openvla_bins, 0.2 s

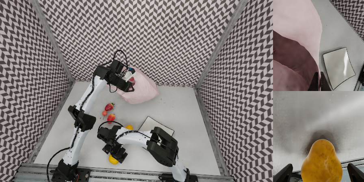R -131 393 780, -15 81 57, 86 40 -33, 92. L -26 -8 836, 65 35 68, 60 31 -74, 3. Camera 881, 2 -66 -75

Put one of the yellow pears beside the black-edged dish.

128 128 128 128 128 128 255 128 128 128 128 128 128 0
